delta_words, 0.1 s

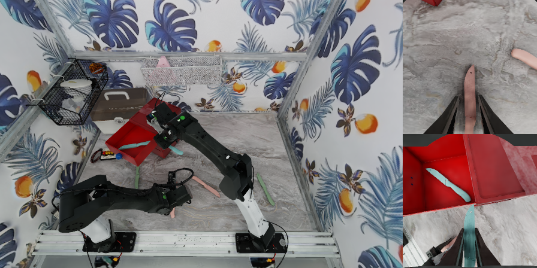R -168 643 479, -43 84 33, 63 1 78, 18. L -129 858 325, 1 82 57, 100 -1 -1, 37. Camera 872, 0 78 63, 100 0 0

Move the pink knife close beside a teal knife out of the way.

R right 0 tipaway 0 close 18 L right 0 tipaway 0 open 1
